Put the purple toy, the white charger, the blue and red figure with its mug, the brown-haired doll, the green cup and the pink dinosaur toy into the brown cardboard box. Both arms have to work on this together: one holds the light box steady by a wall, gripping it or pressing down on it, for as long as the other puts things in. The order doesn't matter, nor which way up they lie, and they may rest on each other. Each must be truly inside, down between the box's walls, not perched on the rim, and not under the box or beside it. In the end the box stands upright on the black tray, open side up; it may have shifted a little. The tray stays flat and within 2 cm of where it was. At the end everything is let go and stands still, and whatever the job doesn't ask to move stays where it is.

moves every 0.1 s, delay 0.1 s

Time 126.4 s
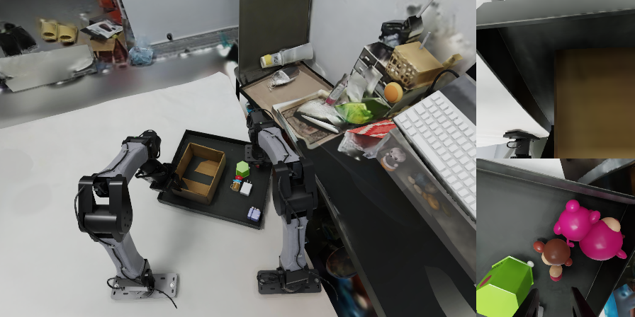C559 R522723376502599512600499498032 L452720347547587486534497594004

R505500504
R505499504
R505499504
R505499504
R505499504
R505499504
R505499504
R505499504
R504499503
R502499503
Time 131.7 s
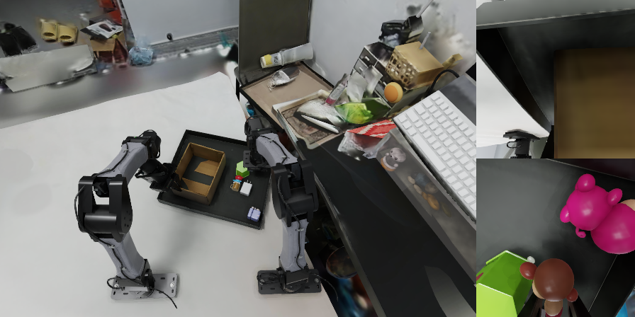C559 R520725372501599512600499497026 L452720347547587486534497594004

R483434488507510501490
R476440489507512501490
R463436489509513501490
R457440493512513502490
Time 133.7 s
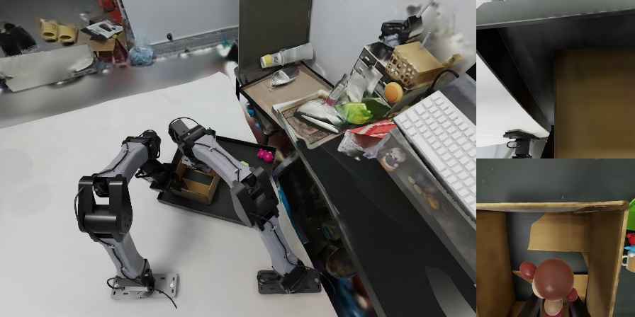C559 R471714367504597523595504468026 L452720347547587486534497594004

R512515512495507492490
R513515514495507493490
R516517511494507492490
R517511505495506493490
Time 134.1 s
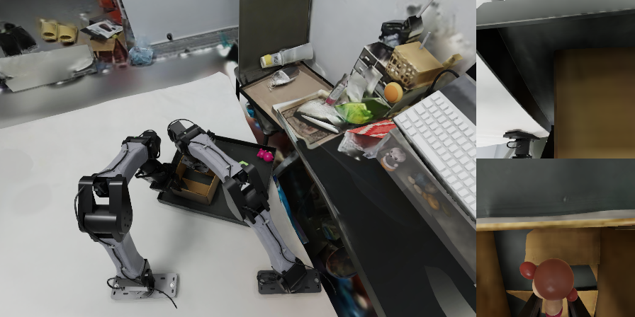C559 R470722370509598518593498464026 L452720347547587486534497594004

R513506504497504495490
R512503502498503496490
R511503504499503497490
R511506505499503497490
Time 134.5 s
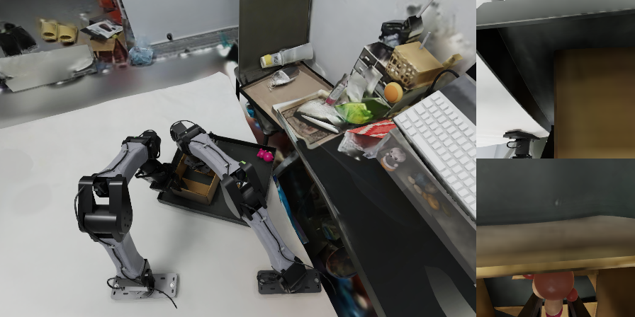C559 R472726371512598514592494462026 L452720347547587486534497594004

R510508505498503497490
R509509505498503497490
R508510506499502497490
R507505506
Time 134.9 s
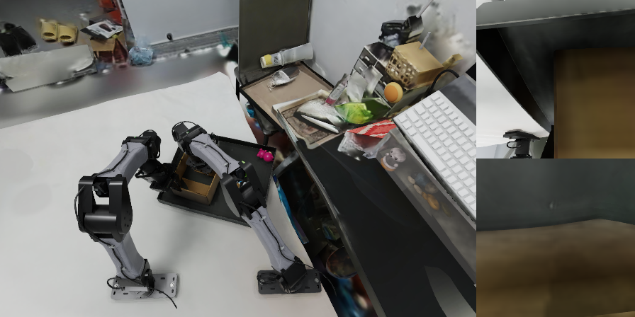C559 R473729371514598512592491461026 L452720347547587486534497594004

R506499506
R505499506
R505499505
R505499505
R505499505
R505499505
R506499505
R506499505
R505499505
R504499504
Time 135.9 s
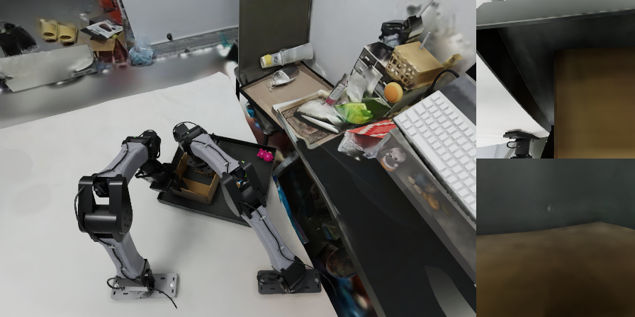C559 R474730372515598512592491461026 L452720347547587486534497594004

R504499504
R504499504
R504499504
R504499504
R504499504
R504499504
R503498504
R503497503
R502497501
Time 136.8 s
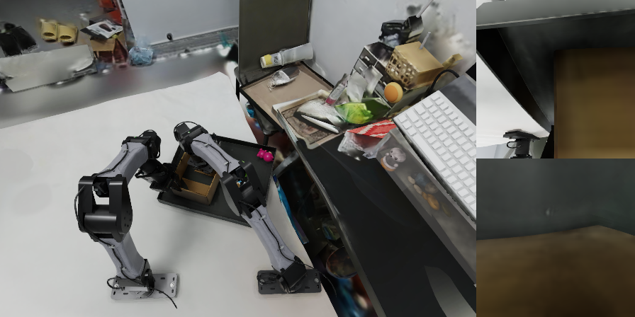C559 R474731373515598512591491460026 L452720347547587486534497594004

R502497500
R503497500
R503497500
R503497500
R502497500
R502497500
R503497500500500498514
R503498500500500498509
R503498499500500498508
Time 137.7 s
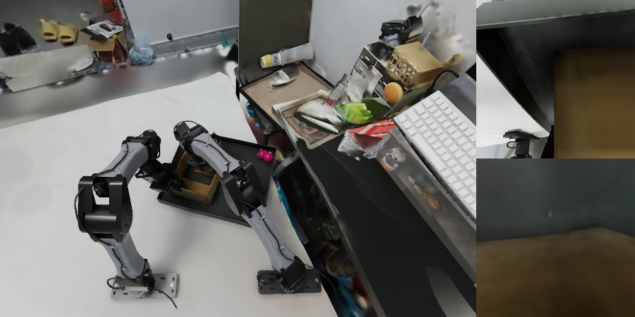C559 R474730373514598512591492460031 L452720347547587486534497594004

R504500498
R504500498
R504500498
R502486500501495498500
R499471502503489499500
R497458504506482500500
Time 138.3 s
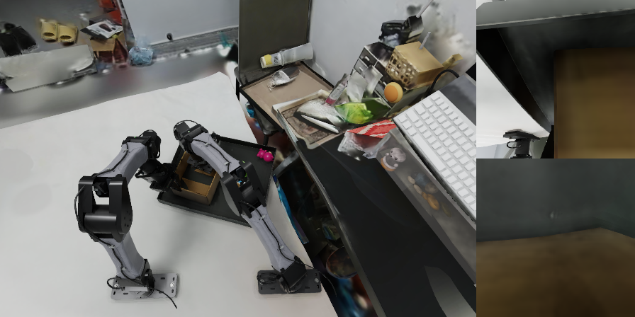C559 R474729374513598513592493461035 L452720347547587486534497594004

R496450504508477500500
R498441504510474500500
R498429507513472501500
R505425508514472500500
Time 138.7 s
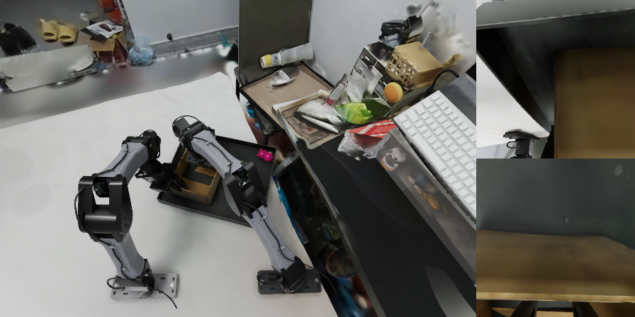C559 R473722375510598518597494479035 L452720347547587486534497594004

R511428509513471499500
R522440509512471497518
R533449510510471495518
R542462511509471493511
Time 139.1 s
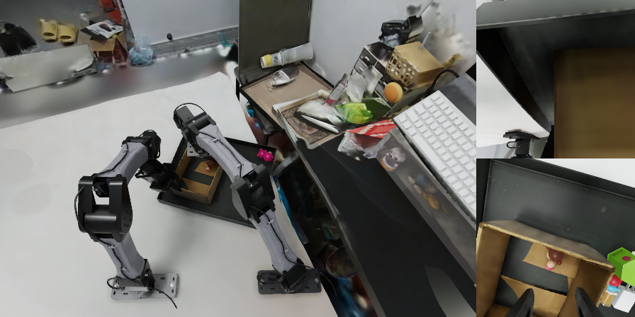C559 R476707377505596527600494505047 L452720347547587486534497594004

R542467515509470493500
R540475513508470493500
R537479514507469493500
R535483513505469492500
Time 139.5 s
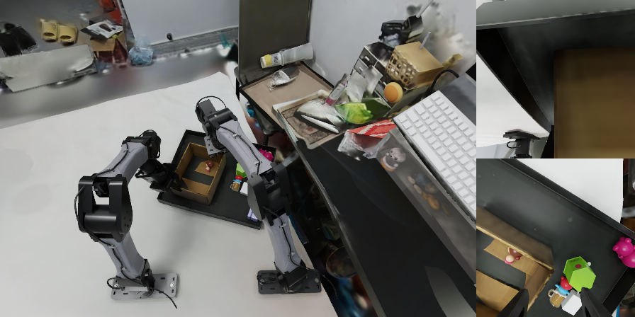C559 R492704380506596529595485529053 L452720347547587486534497594004

R532485513503470491500
R530488511501471491500
R529491508499471490500
R528496506497473488500
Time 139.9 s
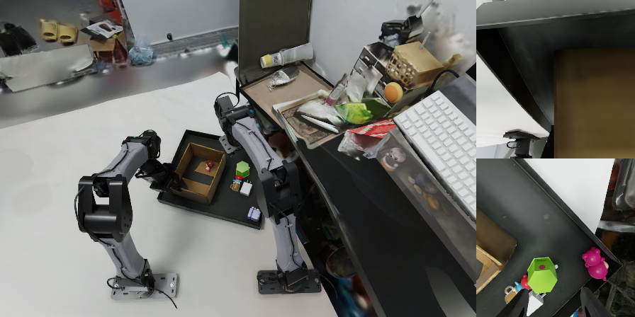C559 R504704384510596528583477551053 L452720347547587486534497594004

R528500505495474487500
R528505504492475485500
R529510504490476483500
R528515504488478482500
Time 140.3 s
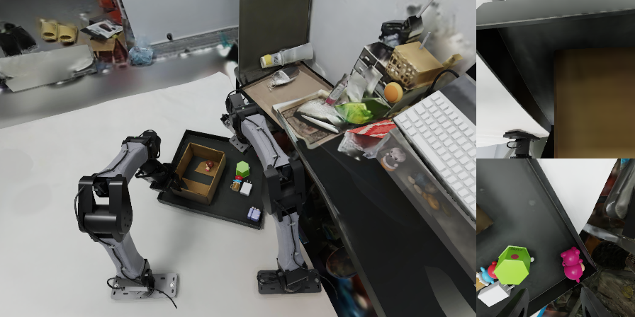C559 R513705387514596526566472569053 L452720347547587486534497594004

R527517502487479481500
R524517500487482481500
R521515498488485482500
R518512497489488485500
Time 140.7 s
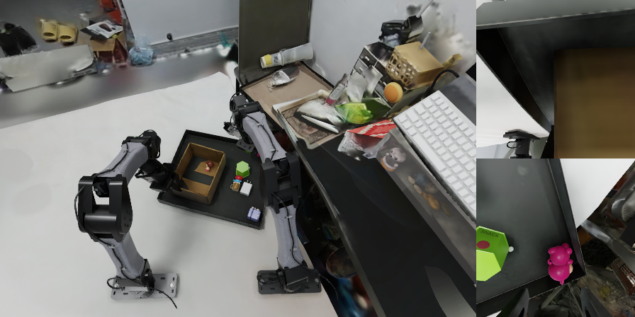C559 R520712388525595518548472583053 L452720347547587486534497594004

R516509497492492489500
R514506497495495493500
R513504497497497495500
R511505497498497496500
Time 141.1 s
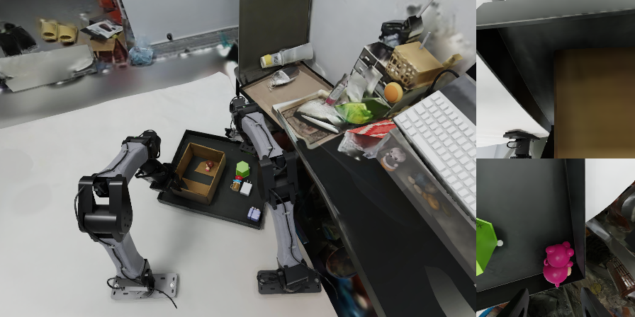C559 R524716389533594513540474588053 L452720347547587486534497594004

R509508496498498496500
R508508497499498497500
R507506500
R506504501
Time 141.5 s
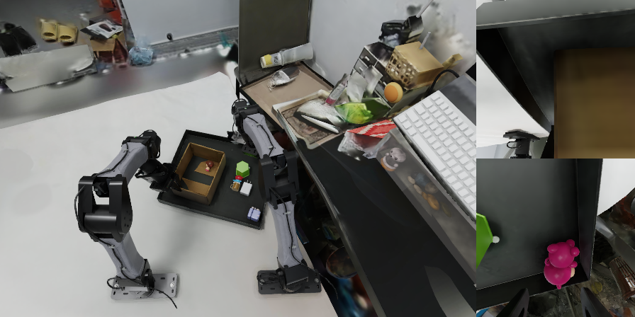C559 R526719387535593510539476589053 L452720347547587486534497594004

R505500502
R503497502
R502496502
R502496500
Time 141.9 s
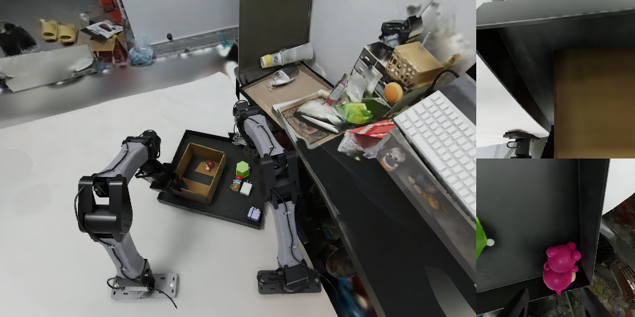C559 R527721388535593510539476589053 L452720347547587486534497594004

R502496500
R502496500
R502496500
R502496500
R502496500
R502496500
R502496500
R502495500
R501494500
R500494501
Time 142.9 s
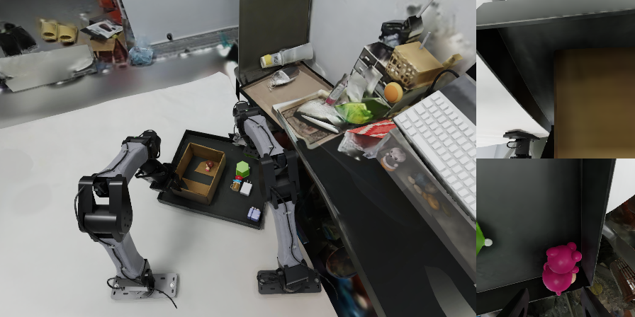C559 R527721388536593510538475589053 L452720347547587486534497594004

R500494500
R500494500
R500493500
R500492501
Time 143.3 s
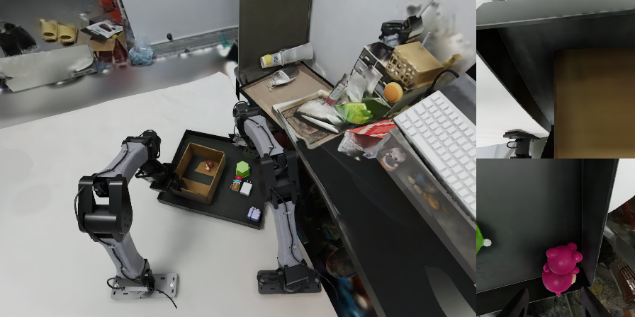C559 R528722388536593510537475589053 L452720347547587486534497594004

R500492501
R500492501
R500492501
R500492501
R500492501
R500493501
R500493501
R505495502
R511497503
R513501503
R513503503
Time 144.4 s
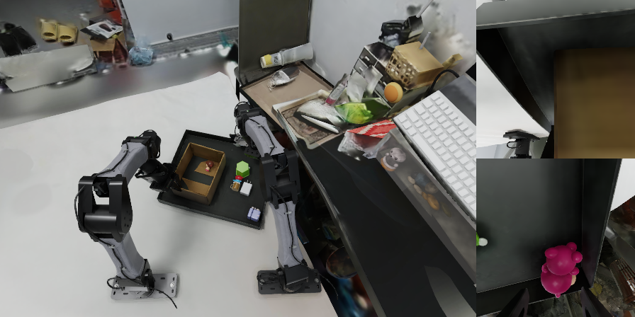C559 R529723388536593510537476590053 L452720347547587486534497594004

R509504504
R506504504
R505504505503499501500
R506504505503499501500
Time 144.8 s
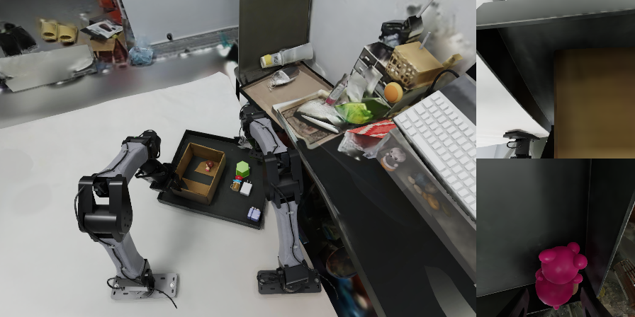C559 R533727387537593509537477590053 L452720347547587486534497594004

R507505505503500501500
R507506504
R504501504
R501497504503499501500
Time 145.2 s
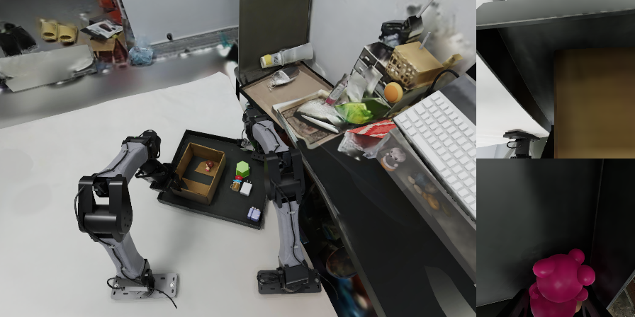C559 R536730388537593509537477590053 L452720347547587486534497594004

R499494504503499501500
R499494503
R499493502502500501460
R499493502502500501460
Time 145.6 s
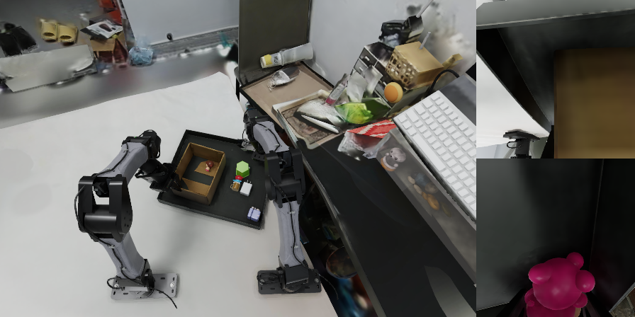C559 R536731388536593510537476590048 L452720347547587486534497594004

R499493502502500501460
R499493502502500501460
R499493502502500501460
R491481501504501504490
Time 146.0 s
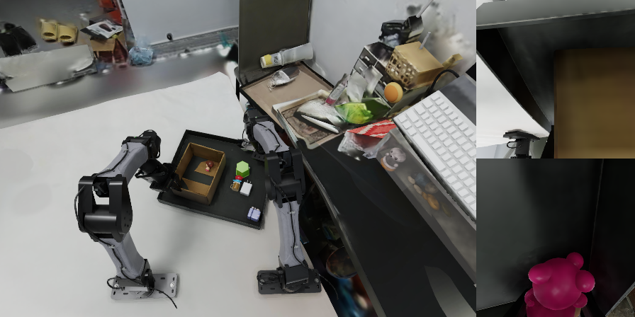C559 R536731388536593510537476590044 L452720347547587486534497594004

R483468501505502507490
R470452499507503512490
R461441495508505517490
R450438488508505520490
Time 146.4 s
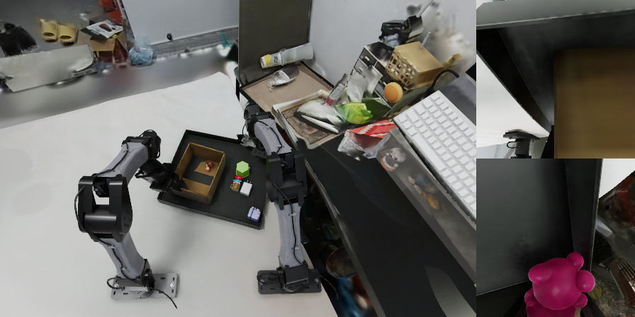C559 R534723390533593515539472588044 L452720347547587486534497594004

R443440481507505521490
R439447474506506522490
R438454471505506522490
R441464471504506521490
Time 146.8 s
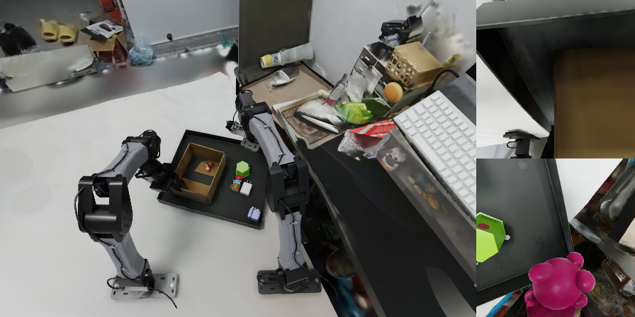C559 R520704386519595526546469583044 L452720347547587486534497594004

R446472473503506520490
R449479475502506518490
R450489475501506517490
R448495476501506517490
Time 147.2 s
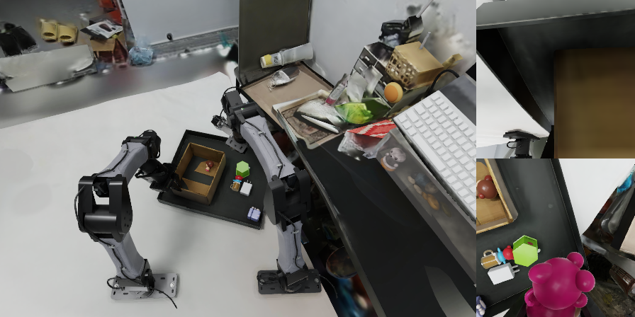C559 R506693380505595532553470579044 L452720347547587486534497594004

R446497477502506517490
R444502484505506518490
R443507490507506519490
R444512493507506520490
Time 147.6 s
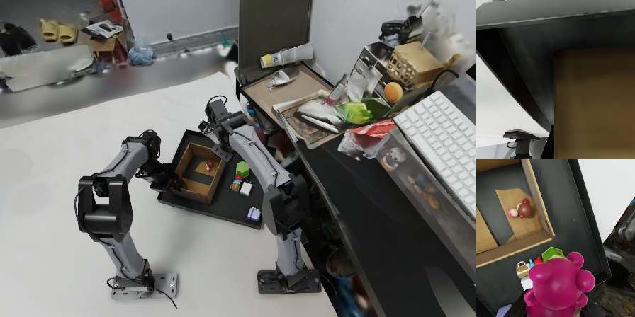C559 R494694372498594533558474577044 L452720347547587486534497594004

R447518501507505518490
R450522506507504517490
R452525509506504516490
R457531512505503513490
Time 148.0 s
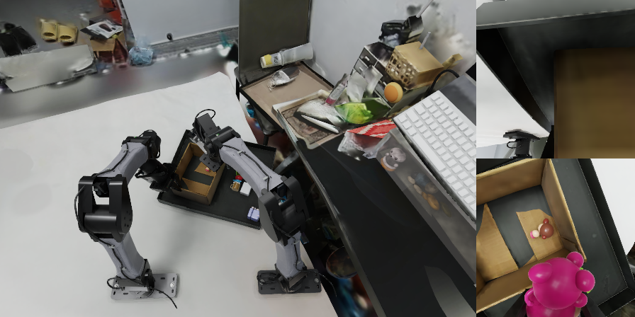C559 R483702369490592538563476574044 L452720347547587486534497594004

R460538515503502511490
R462547516501501508490
R470543512499501506490
R472543509498500505490
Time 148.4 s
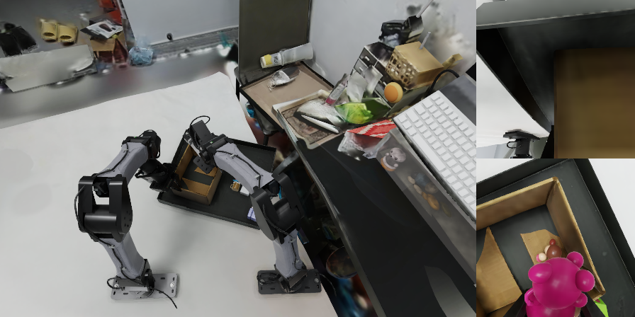C559 R476710373486590542566477572044 L452720347547587486534497594004

R473538508499500505490
R473538509499500505490
R474539507498500504490
R478532504498500504490
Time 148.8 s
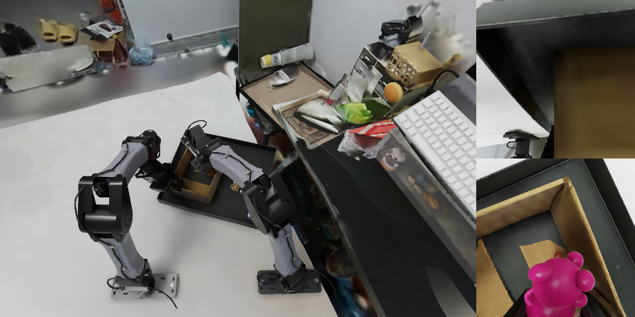C559 R472718375485589542566477571044 L452720347547587486534497594004

R479527503498500504490
R480524504499500505490
R480525503499500504490
R480526502498499504490
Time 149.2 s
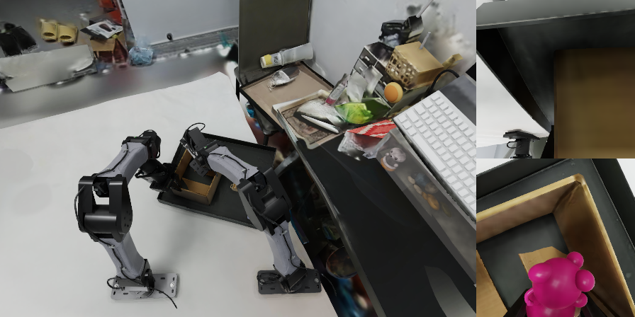C559 R471722376485589543566477571044 L452720347547587486534497594004

R481526501498499503490
R481526501498499503490
R481525502498500504490
R482522501498500504490
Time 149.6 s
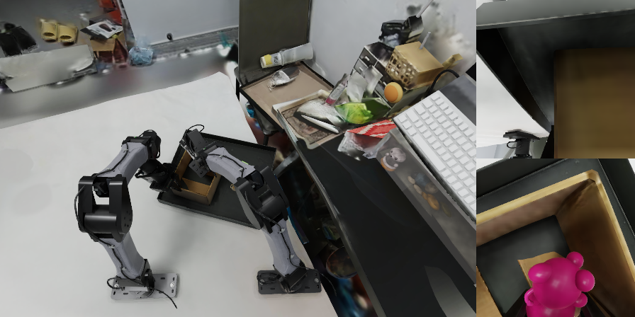C559 R470725377485589542566477571044 L452720347547587486534497594004

R483518501498500504490
R483516500499500504490
R483515500499499504490
R483515500499499504490
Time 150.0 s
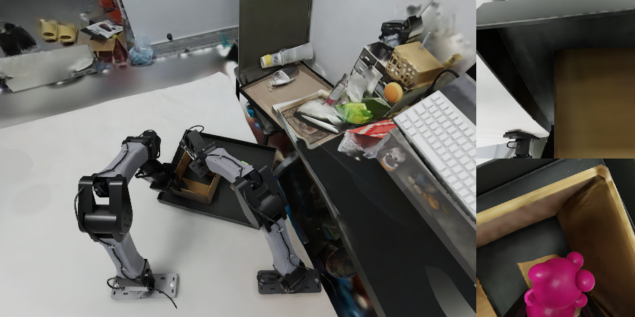C559 R469726377485589542566478571044 L452720347547587486534497594004

R484516499498499503490
R485516499498499503490
R485517498498499503490
R485517498498499503490
R485517499498499503490
R485516499498499503490
R485517498498499503490
R485517498498499503490
R485517498498499503490
R485517498497499503490
R486517498497499503490
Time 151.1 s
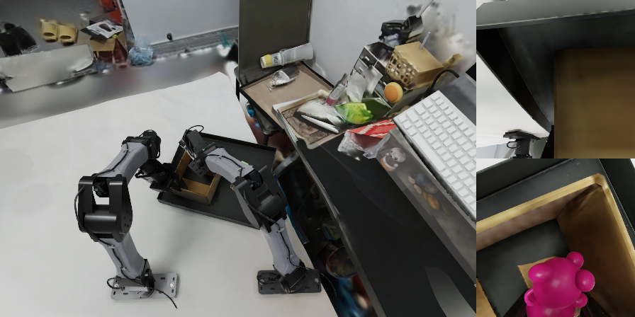C559 R469726378484589543567477571044 L452720347547587486534497594004

R487514498497500503490
R488509499498500503490
R488507500499500503490
R488507500499500503490
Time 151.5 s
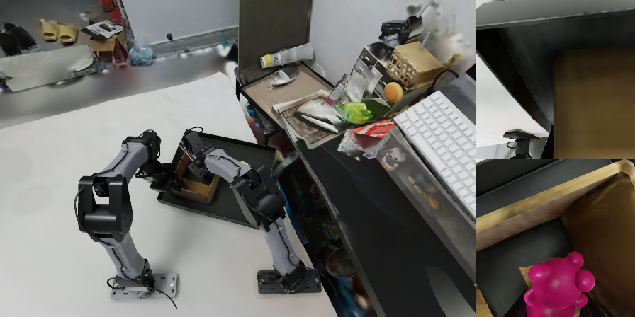C559 R468728377485589542566478571044 L452720347547587486534497594004

R488507500499500503490
R489507500499500503490
R489507500499500503490
R489507501499500503490
R489507501499499503490
R489507500499499503490
R489510501499500503490
R489512501499500503490
R489512500499499503490
R490512500498499503490
R490512499498499503514
